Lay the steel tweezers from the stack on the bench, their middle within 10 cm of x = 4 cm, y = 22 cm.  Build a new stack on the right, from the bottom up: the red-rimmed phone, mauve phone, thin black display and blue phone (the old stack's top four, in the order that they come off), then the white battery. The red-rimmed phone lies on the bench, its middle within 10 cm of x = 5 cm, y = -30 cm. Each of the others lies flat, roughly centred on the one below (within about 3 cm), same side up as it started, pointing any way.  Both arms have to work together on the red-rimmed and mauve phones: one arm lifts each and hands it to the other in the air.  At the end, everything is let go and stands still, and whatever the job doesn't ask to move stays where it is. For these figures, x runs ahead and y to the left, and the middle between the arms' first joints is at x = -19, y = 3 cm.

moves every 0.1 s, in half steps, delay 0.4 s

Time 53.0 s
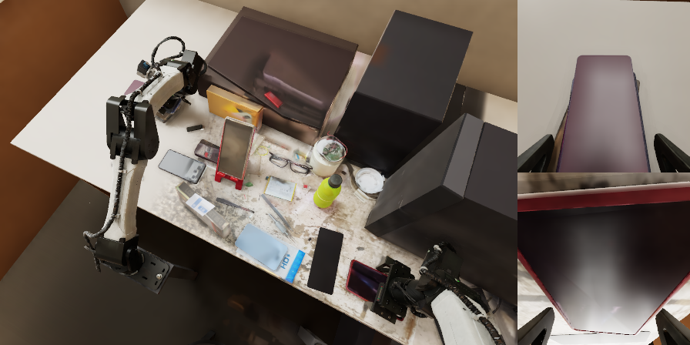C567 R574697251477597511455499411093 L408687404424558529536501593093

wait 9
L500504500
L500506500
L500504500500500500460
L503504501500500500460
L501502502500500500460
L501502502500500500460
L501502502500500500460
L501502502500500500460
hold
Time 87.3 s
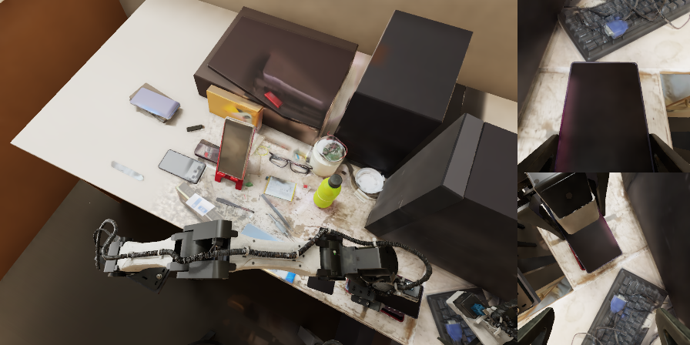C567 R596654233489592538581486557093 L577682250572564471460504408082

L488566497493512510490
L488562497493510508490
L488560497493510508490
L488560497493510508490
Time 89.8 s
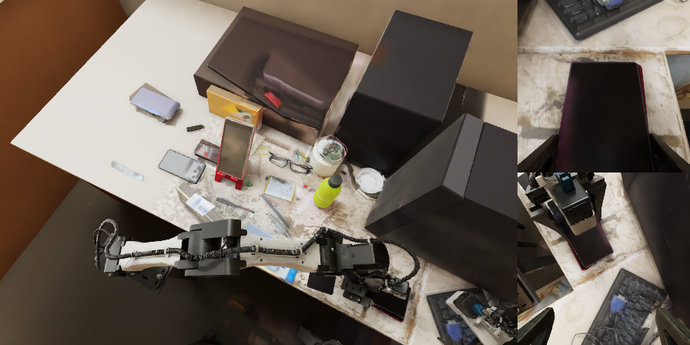C567 R596654233489592538581486557093 L575693251567566466455499410082

hold
hold
hold
hold
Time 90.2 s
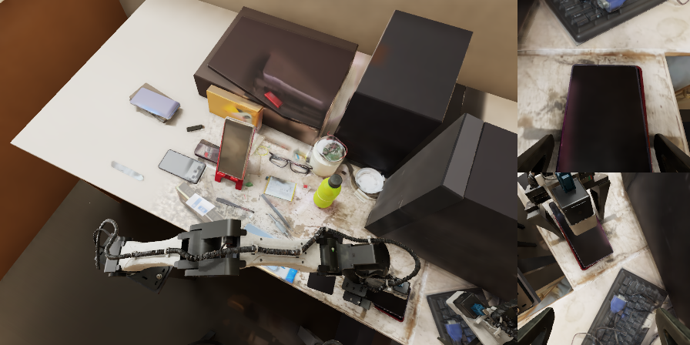C567 R596654233489592538581486557093 L576692251567566466455499410093

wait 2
L489460505500494500500
L477422513500488500500
L446398532499472498500
L421378548498458496500
L409376560498446492500
L419380568500440487500
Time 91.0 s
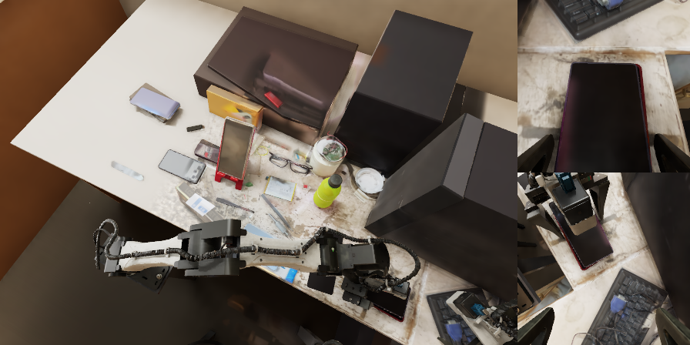C567 R596654233489592538581486557093 L575692251566567466456499410093

L434402566500440487500
L442422564499444487500
L444436561499446489500
L442442560498448490500
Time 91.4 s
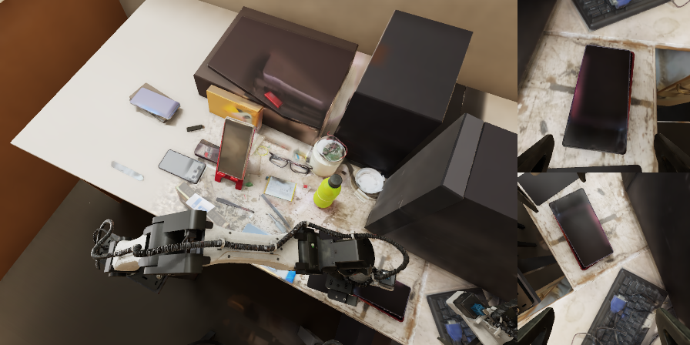C567 R596654233489592538581486557093 L560679256567570478470499405093

L440440561499448489500
L436440561499450489500
L430446563498448492500
L424454564498448496500
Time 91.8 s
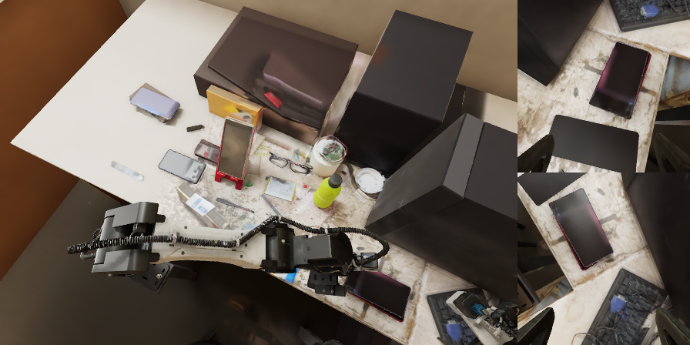C567 R596654233489592538581486557093 L549668264572569495492500400093

L418464566499448498500
L414470566500448500500
L411476570500448500500
L411476574500446500500
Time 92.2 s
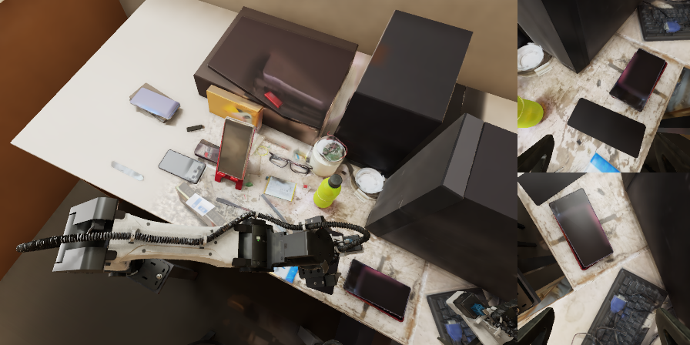C567 R596654233489592538581486557093 L540659271574566510512501401093

L411478579500444500500
L407482580500444500500
L405484581501444502500
L403488580499444503500
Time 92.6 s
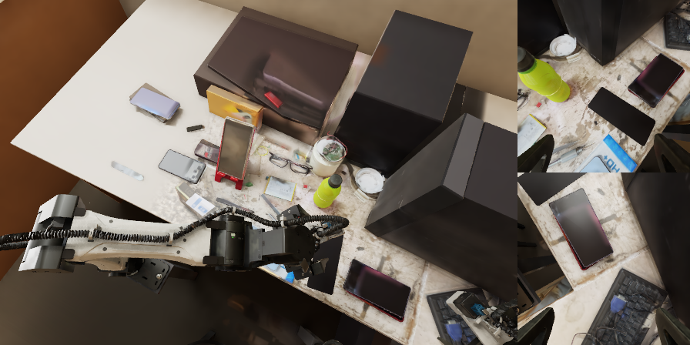C567 R596654233489592538581486557093 L529653277572566524531500405093

L405490579501444502500
L402494579501444502500
L400498579502444504500
L400498579501444502500
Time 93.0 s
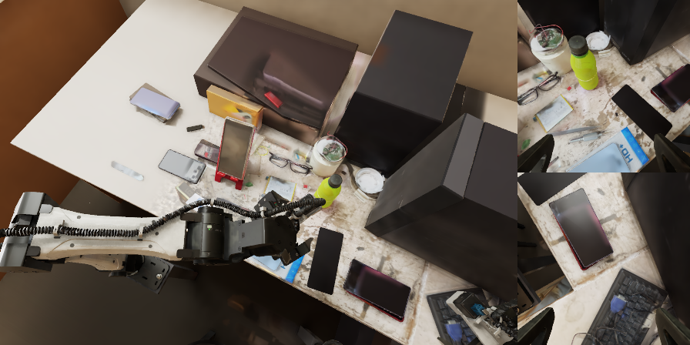C567 R596654233489592538581486557093 L519648287565565538551500414093

L400500579502444504500
L399502578503446503500
L399506578503446503500
L398508576503446503500
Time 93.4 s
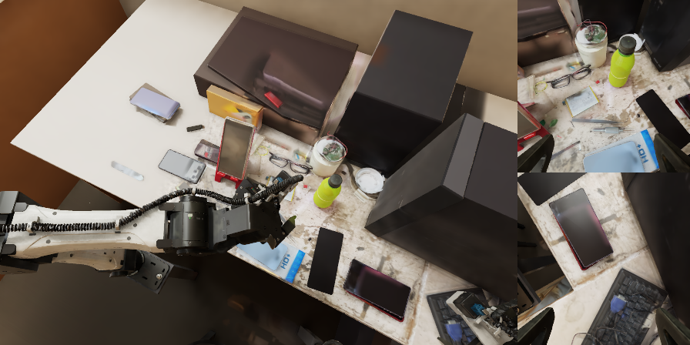C567 R596654233489592538581486557093 L507645297555566551568499427093

L400508575503446503500
L400506575503446503500
L399508573503448503500
L399508571503448503500
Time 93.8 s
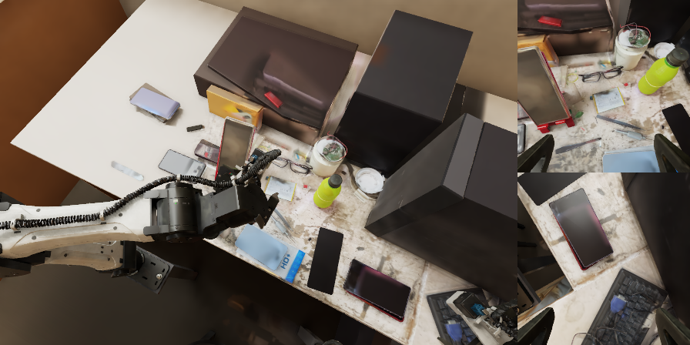C567 R596654233489592538581486557093 L496644307542566562583499444093

L402510570505448502500
L403512567506450504500
L403516567504450505500
L403518567504450505500
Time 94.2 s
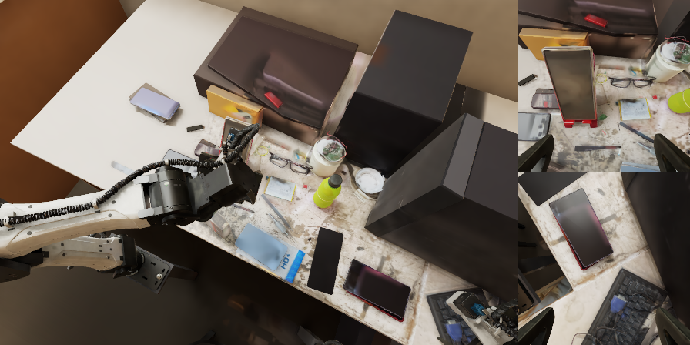C567 R596654233489592538581486557093 L485644318527567569593499464093

L408522567504452505500
L409526566503452507500
L414534566503452507500
L417538567502452508500
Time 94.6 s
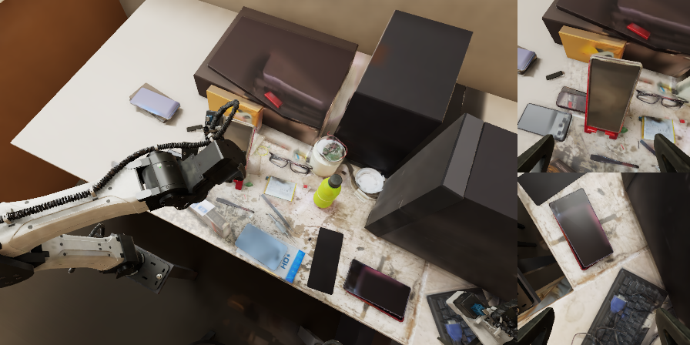C567 R596654233489592538581486557093 L474645329512566574599498485093

L421538567503454507500
L424532568504454505500
L427528571508454503500
L433524573509454500500
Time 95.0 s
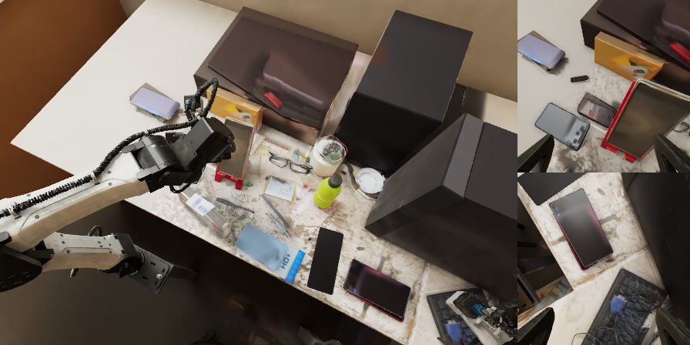C567 R596654233489592538581486557093 L462647339496567574600499507093

L440514574513458499500
L456502558514466498500
L464500550515470500500
L468500546513474500500
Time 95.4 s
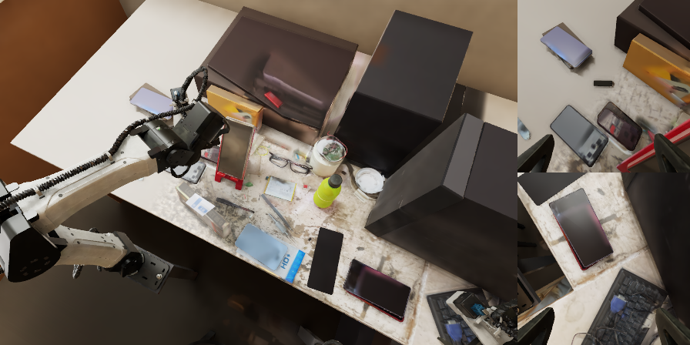C567 R596654233489592538581486557093 L452653347480569570597503524093

L466504546513474500500
L464504541512474501500
L469502534512478501500
L475498531512480501500
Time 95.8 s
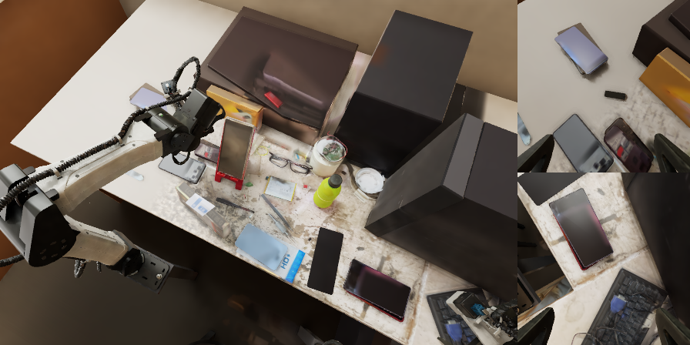C567 R596654233489592538581486557093 L445656355470569566592503538093

L476498529512480501500
L476498529512480503500
L473500528512482503500
L474500525511482504500
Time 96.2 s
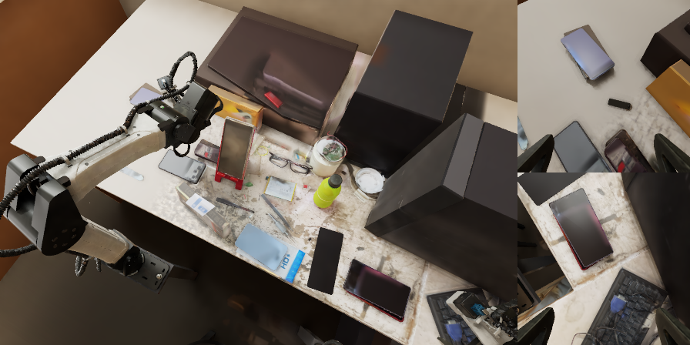C567 R596654233489592538581486557093 L441658360465569564589503545093

L477498522511484504500
L482496517511486504500
L484496514511488504500
L484496512511488504500
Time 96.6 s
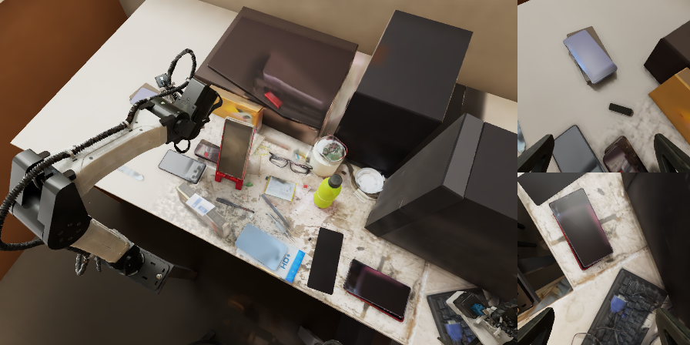C567 R596654233489592538581486557093 L440659362463569563587502549093

L484496512511488504500
L484496512511488504500
L485498511508490503500
L490500507505494502500
L495500503
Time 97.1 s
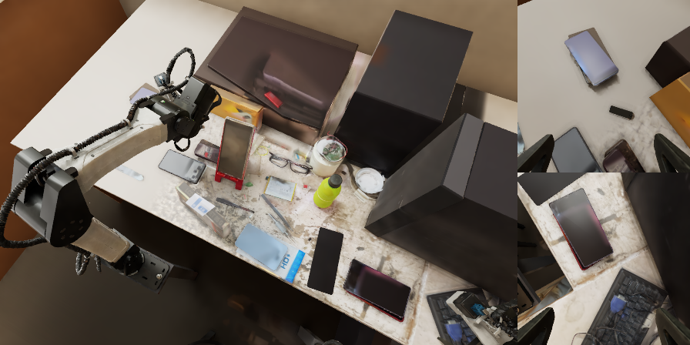C567 R596654233489592538581486557093 L439659363462568562586502551093

hold
hold
L499504498
L499504498
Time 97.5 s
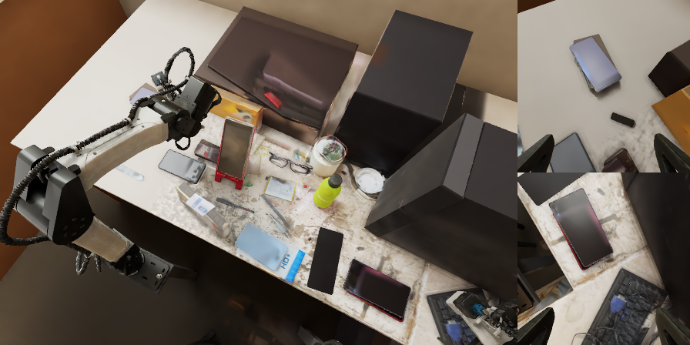C567 R596654233489592538581486557093 L437659365458565563584501554093

L498504496
L498504496
L500504496
L500504496
L500504496
L482514519498490501500
L464526541498478501500
L453534559498470501500
L452530568502466499500
L454522568504466498500
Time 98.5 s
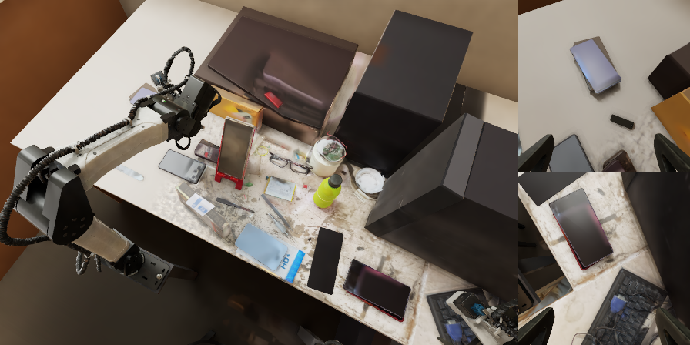C567 R596654233489592538581486557093 L437658365458564564583500555093

L453518566504466500500
L452524562503466501500
L449532557499466503500
L447536553497466503500
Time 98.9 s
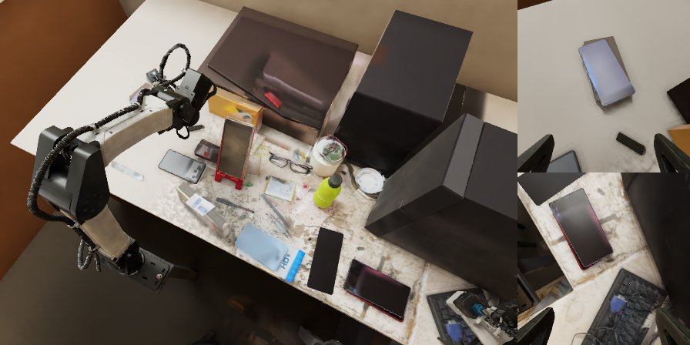C567 R596654233489592538581486557093 L429666374449566555575502566093

L460528536495474504500
L460526532495474504500
L464524528495476504500
L464524532495476504500
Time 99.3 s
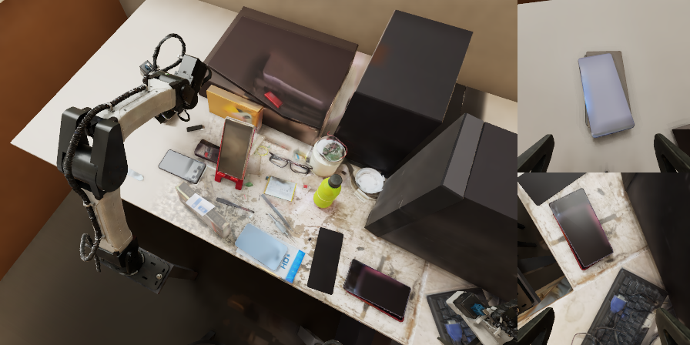C567 R596654233489592538581486557093 L422671387441565548562498578093

L465528520491478504500
L469524510489482505500
L475518503489484505500
L482510495490490507500
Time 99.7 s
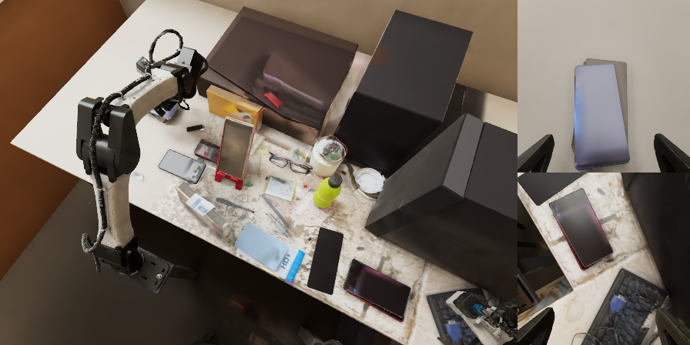C567 R596654233489592538581486557093 L417675395436565541552496586093

L486510493492492506500
L486512493490492507500
L484512499492490506500
L483514501492490506500
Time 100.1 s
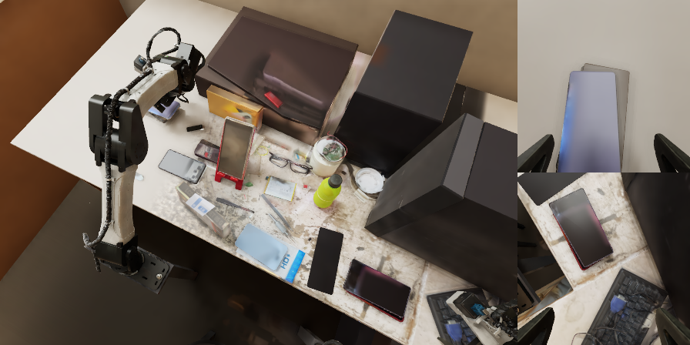C567 R596654233489592538581486557093 L413678400433565536545496589093

L480516496489490505500
L481514493489492505500
L487510491489494505500
L491508485489496505500
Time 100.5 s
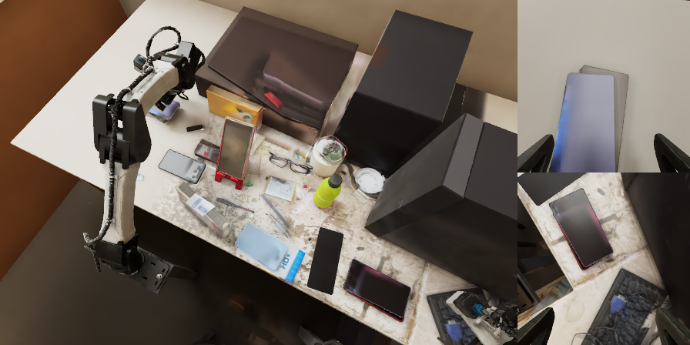C567 R596654233489592538581486557093 L412679402432565534541495591093

L493506485489498505500
L495506485490498507500
L495506485490498507500
L497506488491498504500
